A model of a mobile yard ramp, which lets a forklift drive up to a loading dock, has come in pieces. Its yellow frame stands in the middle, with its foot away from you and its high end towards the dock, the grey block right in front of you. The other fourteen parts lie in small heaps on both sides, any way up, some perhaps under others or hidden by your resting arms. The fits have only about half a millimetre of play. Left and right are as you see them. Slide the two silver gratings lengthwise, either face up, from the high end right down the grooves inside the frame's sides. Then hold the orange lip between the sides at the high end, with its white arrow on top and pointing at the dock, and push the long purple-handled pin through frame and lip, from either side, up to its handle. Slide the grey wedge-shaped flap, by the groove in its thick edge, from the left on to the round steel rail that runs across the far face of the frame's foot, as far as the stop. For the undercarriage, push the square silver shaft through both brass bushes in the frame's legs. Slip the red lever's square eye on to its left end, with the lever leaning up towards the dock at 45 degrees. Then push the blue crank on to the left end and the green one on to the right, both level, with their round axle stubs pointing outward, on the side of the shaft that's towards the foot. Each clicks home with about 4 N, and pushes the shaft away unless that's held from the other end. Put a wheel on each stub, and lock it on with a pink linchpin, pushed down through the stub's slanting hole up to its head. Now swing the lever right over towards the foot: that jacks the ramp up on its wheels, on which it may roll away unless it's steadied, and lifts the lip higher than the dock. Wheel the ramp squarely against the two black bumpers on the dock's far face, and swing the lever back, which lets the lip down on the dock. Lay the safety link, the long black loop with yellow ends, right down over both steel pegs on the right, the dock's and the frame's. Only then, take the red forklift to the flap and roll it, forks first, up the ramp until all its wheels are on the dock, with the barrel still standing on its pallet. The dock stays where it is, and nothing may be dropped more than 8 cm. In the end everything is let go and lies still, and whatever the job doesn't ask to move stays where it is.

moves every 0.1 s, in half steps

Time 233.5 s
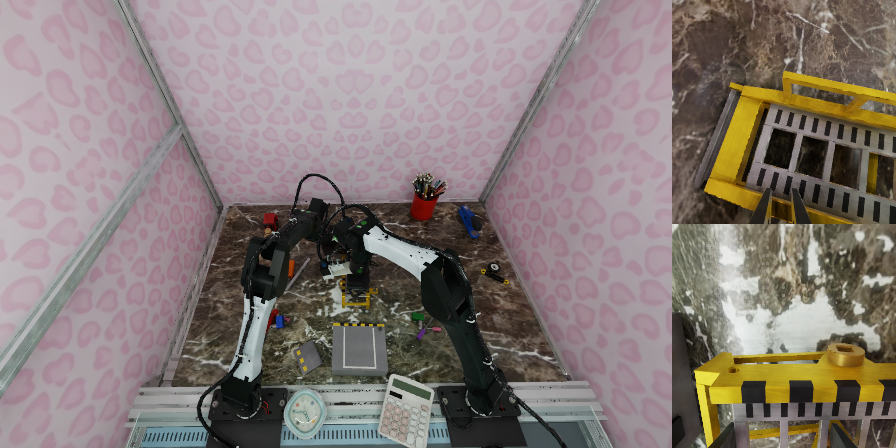C549 R511706358490598483503517598060 L506709398567574503522484404013

R508518508493498495500 L491520488491500504500
R508514507493498497500 L491518488491500504500
R506512509495498497500 L491518488491500504500
R506512507495500497500 L493518487491500504500
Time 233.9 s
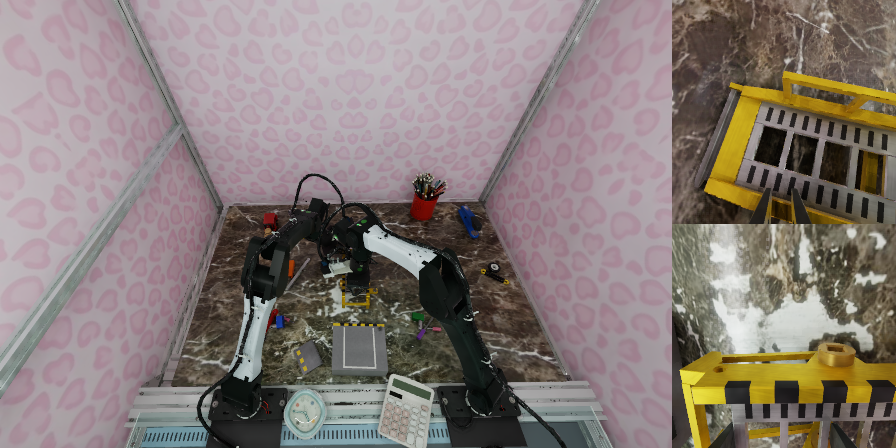C549 R512706360490598483502518598060 L506709398567574503522484404013

R505512503493500497500 L491520488491498504500
R505512503 L491518488491498504500
R505512503 L491518488491500504500
R505512503 L491518488491500504500
